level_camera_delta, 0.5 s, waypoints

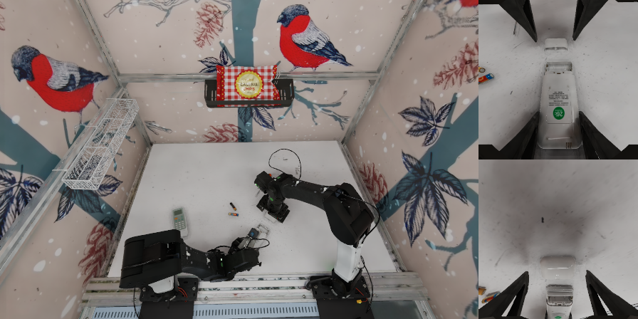R 138 849 393, -1 100 0, 81 1 -59, 80. L 46 860 264, 47 65 60, 79 1 -62, 54. Camera 875, 0 77 64, 100 0 0

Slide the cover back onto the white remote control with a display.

R501512499499499498501 L500499500500500500485
